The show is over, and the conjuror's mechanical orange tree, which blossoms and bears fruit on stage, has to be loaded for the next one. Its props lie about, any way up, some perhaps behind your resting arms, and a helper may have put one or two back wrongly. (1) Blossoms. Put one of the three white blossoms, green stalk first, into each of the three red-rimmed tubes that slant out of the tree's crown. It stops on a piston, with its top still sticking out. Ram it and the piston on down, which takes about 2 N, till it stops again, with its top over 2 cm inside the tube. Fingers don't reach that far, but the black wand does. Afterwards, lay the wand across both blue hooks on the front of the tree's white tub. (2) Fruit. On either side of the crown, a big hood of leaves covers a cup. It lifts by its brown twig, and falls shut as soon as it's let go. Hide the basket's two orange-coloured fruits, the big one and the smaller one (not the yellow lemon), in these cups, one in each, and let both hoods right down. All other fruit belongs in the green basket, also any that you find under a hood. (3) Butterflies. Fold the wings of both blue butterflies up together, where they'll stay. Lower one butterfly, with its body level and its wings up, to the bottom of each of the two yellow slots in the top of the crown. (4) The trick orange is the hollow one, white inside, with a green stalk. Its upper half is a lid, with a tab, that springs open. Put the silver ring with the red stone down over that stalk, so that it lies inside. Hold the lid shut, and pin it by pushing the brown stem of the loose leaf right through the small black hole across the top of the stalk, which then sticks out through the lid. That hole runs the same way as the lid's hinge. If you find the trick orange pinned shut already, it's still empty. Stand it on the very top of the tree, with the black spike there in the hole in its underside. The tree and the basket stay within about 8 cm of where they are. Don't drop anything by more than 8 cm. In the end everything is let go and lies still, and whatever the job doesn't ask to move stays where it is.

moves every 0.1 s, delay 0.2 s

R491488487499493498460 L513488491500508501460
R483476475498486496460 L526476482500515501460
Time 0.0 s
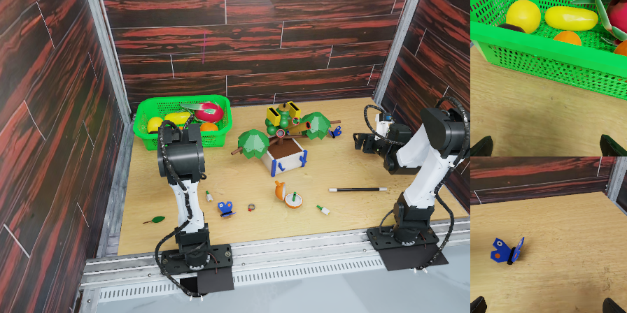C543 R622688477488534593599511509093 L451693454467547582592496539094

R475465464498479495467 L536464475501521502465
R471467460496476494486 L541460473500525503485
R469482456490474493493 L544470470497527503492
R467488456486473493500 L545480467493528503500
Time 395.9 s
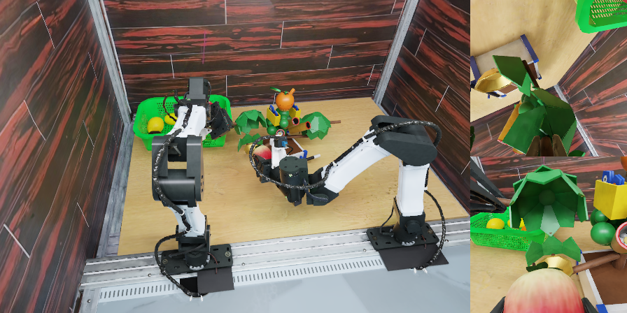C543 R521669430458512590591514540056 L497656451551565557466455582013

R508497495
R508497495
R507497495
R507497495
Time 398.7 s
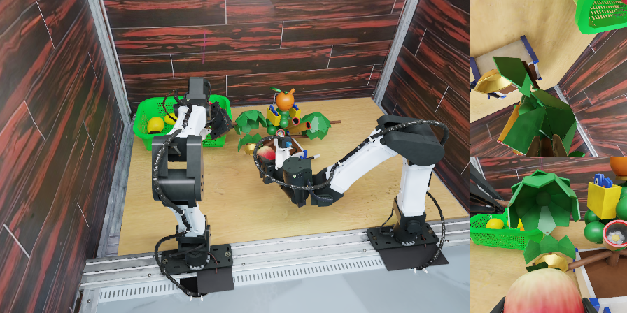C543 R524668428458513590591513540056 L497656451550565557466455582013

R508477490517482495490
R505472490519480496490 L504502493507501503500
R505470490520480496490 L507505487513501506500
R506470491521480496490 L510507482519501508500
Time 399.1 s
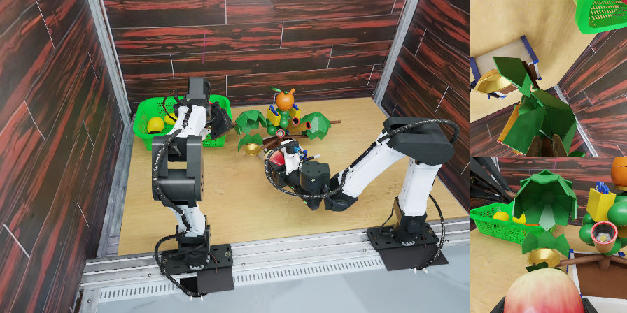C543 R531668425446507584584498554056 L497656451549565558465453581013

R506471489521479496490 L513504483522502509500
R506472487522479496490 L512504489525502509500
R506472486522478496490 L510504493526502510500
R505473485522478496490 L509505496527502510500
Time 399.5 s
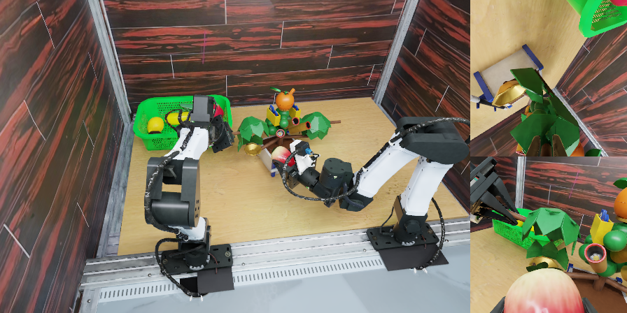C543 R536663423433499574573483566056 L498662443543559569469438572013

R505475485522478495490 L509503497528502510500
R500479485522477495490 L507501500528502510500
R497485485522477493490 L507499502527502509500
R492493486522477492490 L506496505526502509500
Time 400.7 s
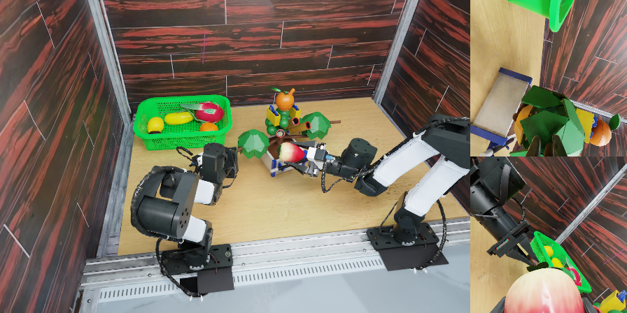C543 R538657419403491523523434571056 L500673440532524592486406530013

R488504490522477492490 L507501498501504503523
R489506491521477491490 L502498486500504502512
R490510492521478490490 L497495473499504502500
R493510494515483492490 L495493463500507504540
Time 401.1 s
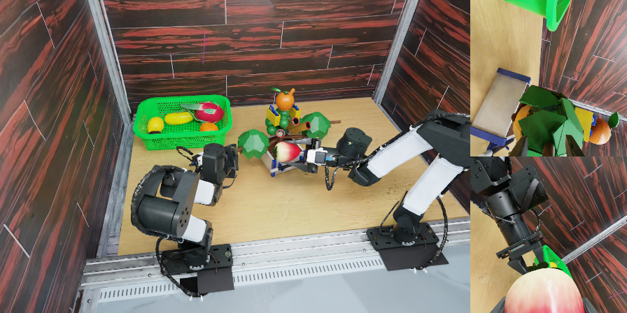C543 R535656418400495502505420560056 L500673440532523592487405529035

R496510495509488495490 L496500460498510507540
R498511497504493496490 L502513466497515513521
R498508500502496498490 L510521470496520518500
R498505503502497499490 L516523474497523520500
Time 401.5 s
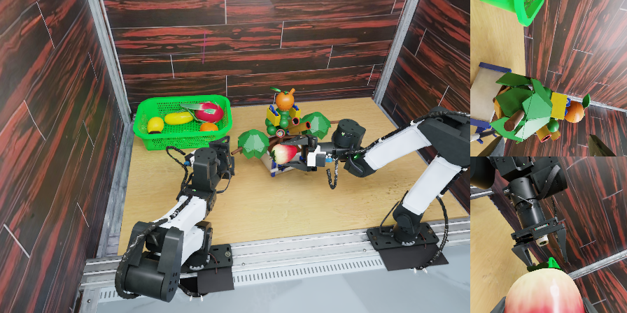C543 R533657416401501489494414550056 L495661429533511594488402516074

R498504503 L519517474500525520500
R498504504 L521508474504527519500
R498503504 L521502474507527519500
R498502504 L521496474509528519500
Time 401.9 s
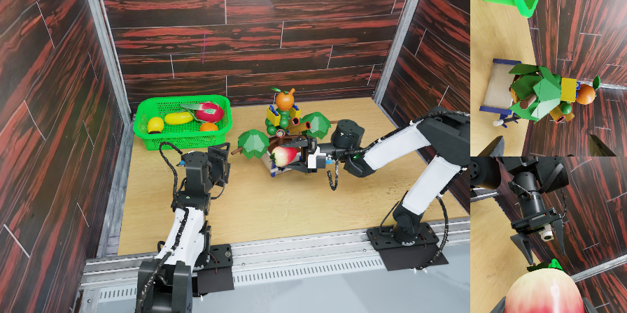C543 R533658416401501488493414550056 L495665424543517589507401516074

R498502505 L522489474511528518500
R498502505 L522486475512529518500
R498502505 L522486474512529517500
R498502505 L522488476512529517500
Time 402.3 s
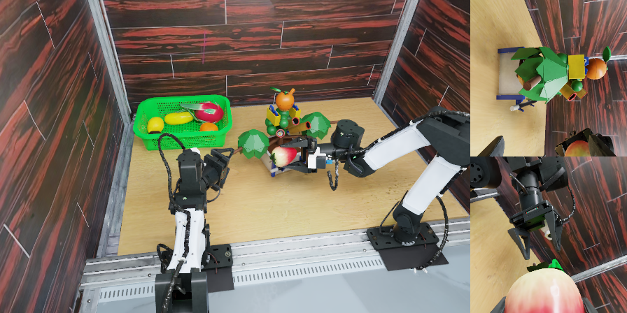C543 R534658415401501488493414550056 L497664419555519581526404505074

R498502505 L523490477511528517500
R498501504 L523491479511528516500
R498499501 L522490481512527516500
R499498500 L522490484512527515500
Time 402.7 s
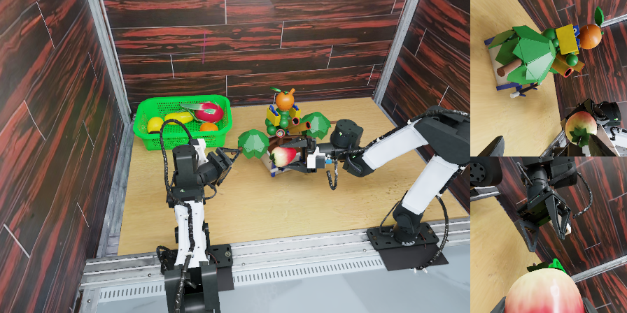C543 R533659417401502487492414550056 L501660415567522571541410488074

L522490485513527515500
L523490486513527515500
L524490486513527515500
L524489487513526514500
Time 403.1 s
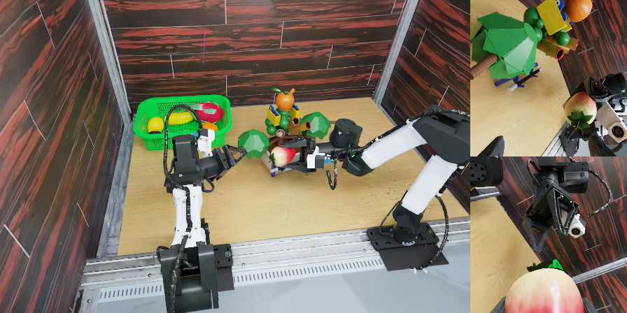C543 R533658416401502486491413549056 L505657414576527559552420470074

L523489489513525514500
L522490489513525514500
L521490491512524514500
L515495491508518510500
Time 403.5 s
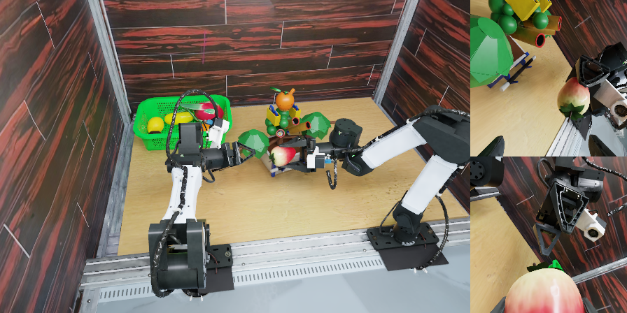C543 R533658417401502486492413549056 L511654414582533546555433449074

L513496491507516509500
L512498491506515509500
L513494492507516508500
L511495492504513506500
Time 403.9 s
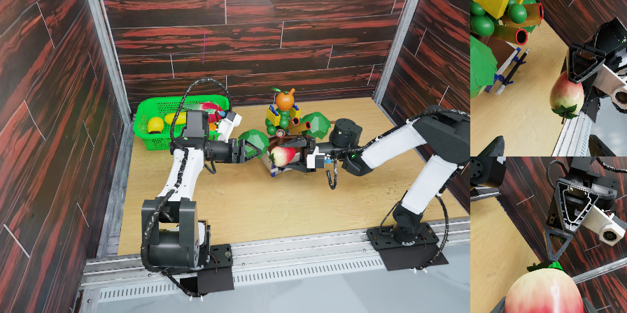C543 R533658417401502486492413549056 L514652414584539537554444437074

L510498491503512505500
L510497491503512505500
L512495492504513506500
L512494493504513506500
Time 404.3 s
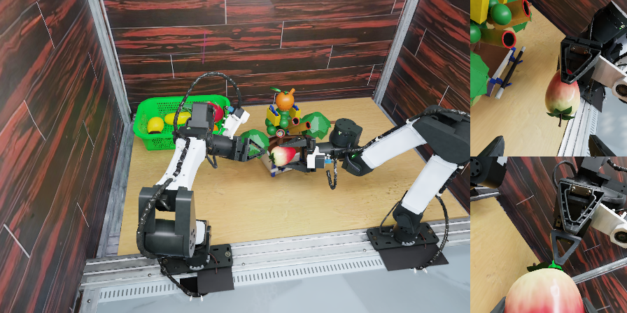C543 R533658417401502486492413548056 L516651415584543532552452429074

L509496491502511504500
L506498491500508502500
L505500490498506501500
L505499491498506500500
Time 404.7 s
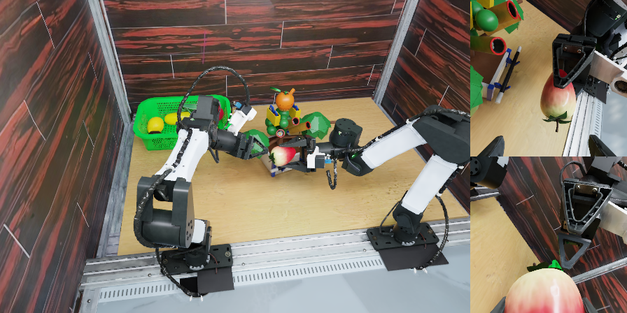C543 R533658417401502486492413548056 L518650415584547529549459423074

L505498492498505499500
L505497492498505499500
L505497492498505499500
L505497492498505499500
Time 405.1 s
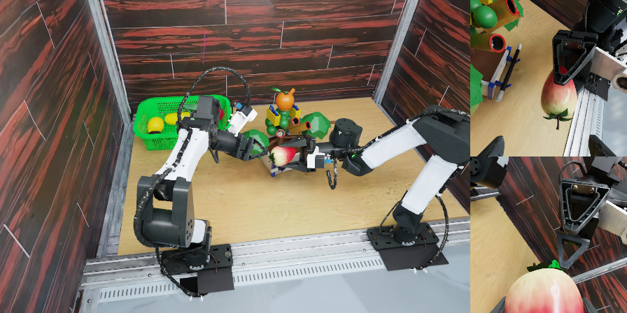C543 R533658417401502486492413548056 L518650415583547529550460423074

L505496492498505499500
L506496492498505499500
L506496492498505498500
L506497492498505498500
L506497492498505498500
L519503494498505498500
L530508496498505498500
L531510497497504498500
L527510502497501498500
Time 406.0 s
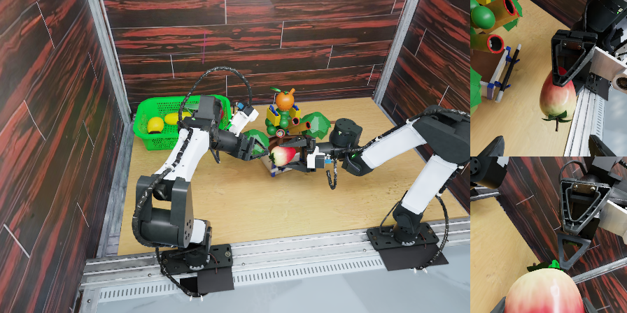C543 R533658417401502486492413548056 L522651414584548526547460421074

L524509505
L523509504
L520508502
L516506502
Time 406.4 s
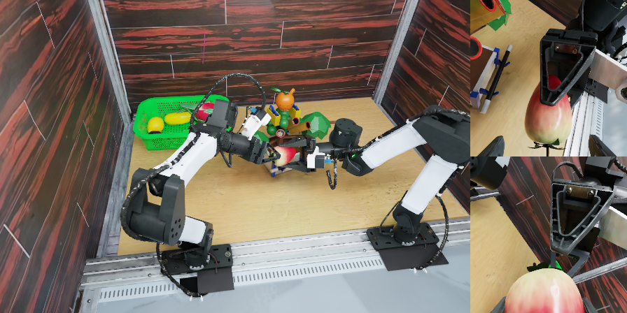C543 R533658417401502486492413548056 L529655415584548526547459422074

L514506501
L514506500499503498500
L514506499498503499500
L513506498498503499500
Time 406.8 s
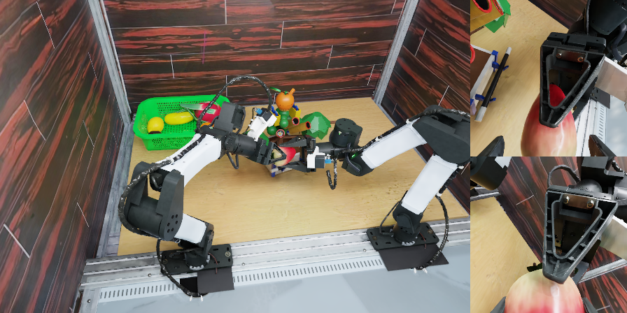C543 R533658417401502486492413548056 L532656416584547527548459422074

L513506497498503499500
L511505496499503499500
L509505496498503499500
L507504495498504499500
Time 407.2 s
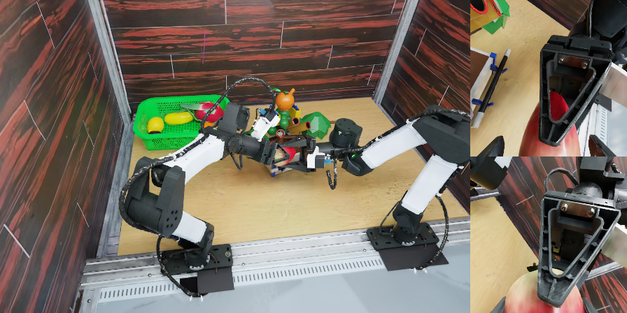C543 R533658417401502486492413548056 L535657417584547528548459423074

L506504495498504499500
L506504494498504499500
L506504494498504499500
L505504494498504499500
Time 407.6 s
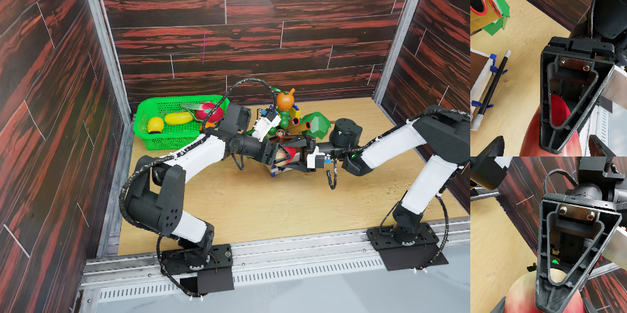C543 R533658417401502486492413548056 L535657418584547528549460423074

L505504493498504500500
L505504493497504500500
L505504493497504500500
L505504493497504500500
L505504493497504500500
L505504493497504500500
L505503493498504499500
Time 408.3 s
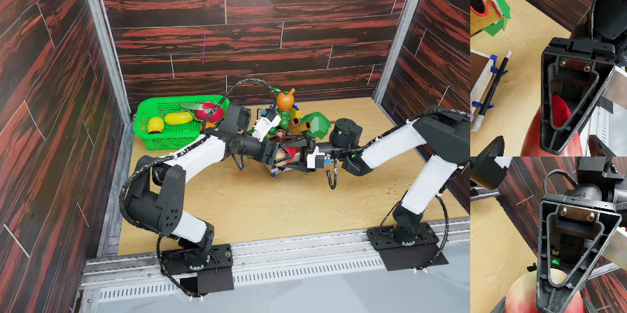C543 R533658417401502486492413548056 L535657418584547528549459423074

L503501494498503499500
L502500495499503499500
L502500495499503499500
L502500495499503499500
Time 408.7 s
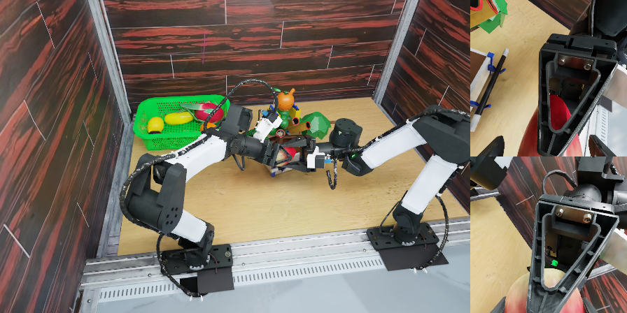C543 R533658417401502486492413548056 L536658417584547527548459422074

L502500495499503499500
L502500495499503499500
L502500496
L501501497
L500501498
hold
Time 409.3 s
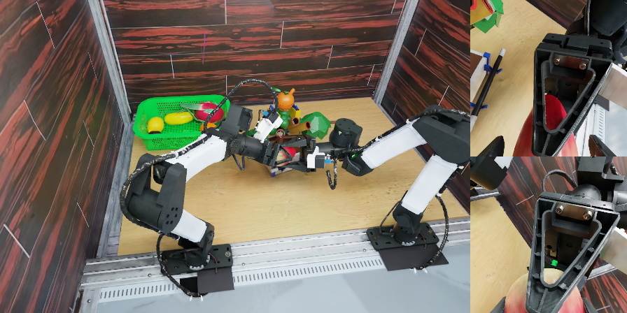C543 R533658417401502486492413548056 L536658417585547525546458422074

hold
L500501499500500501461
L500501499500500501461
L500501499500500501479
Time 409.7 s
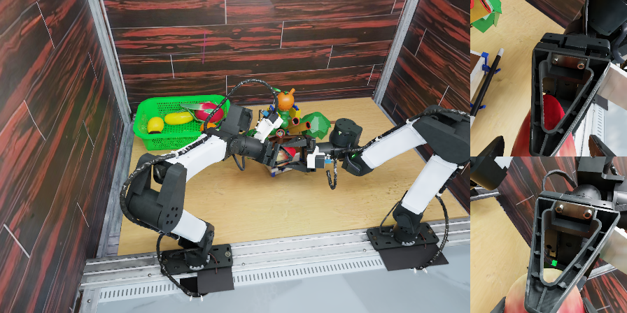C543 R533658417401502486492413548056 L536658416585547524546458422057

L501500498500501500492
L500500499500501500492
L500500499500501500493
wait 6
R500500501499501499525
R500500501499501499525
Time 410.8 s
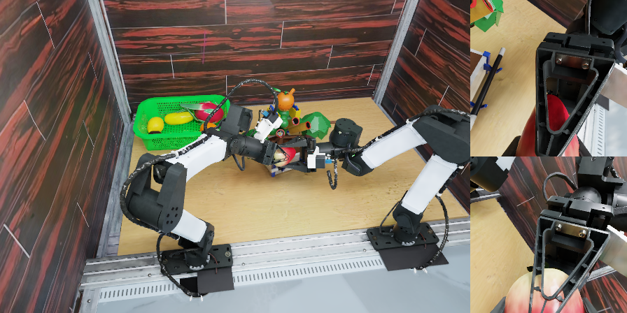C543 R533658416401502485491413548056 L536658417585547525546458422044

R500500500500500500517
L500498501
R500499498 L500498502
R500499498 L500498502
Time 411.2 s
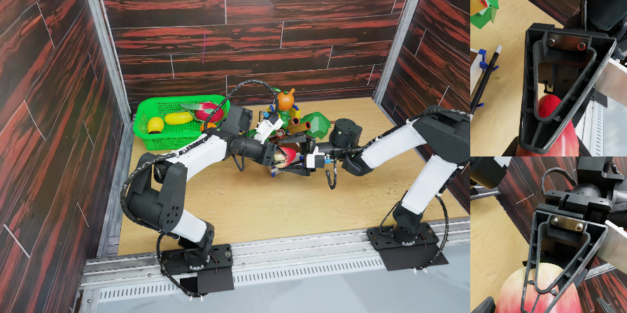C543 R533658417401502487492413549080 L536659416585547523545457421044

R514499500 L500498502
R528499502 L500498502
R541500502 L500498503
R546501495500496500500 L500498502
R545502491500494499500 L500498502
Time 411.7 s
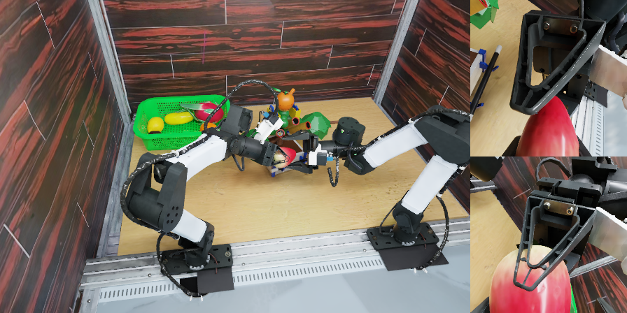C543 R539658422400502492495413549080 L536659416585547523545457421044

R544503489499493499500 L500498502
R530506487498492498500 L500498503
R516509484497492497500 L500498503
R505509484496492497500 L486495508500493502490
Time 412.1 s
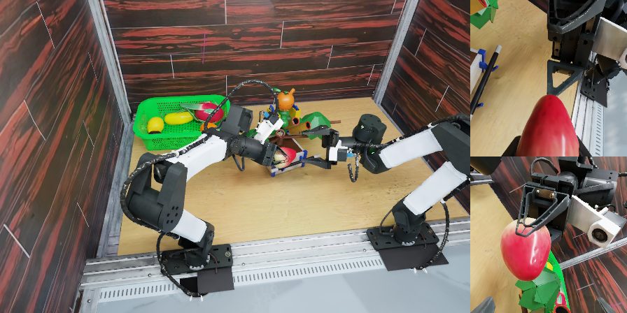C543 R553656425400500494497411546080 L536659416585547522545457421044

R503509486497494498500 L471492513499489505490
R503508488497495498500 L460489516498485507490
R503508489497495498500 L467488514500488506490
R503508489497496498500 L467491511499489507490
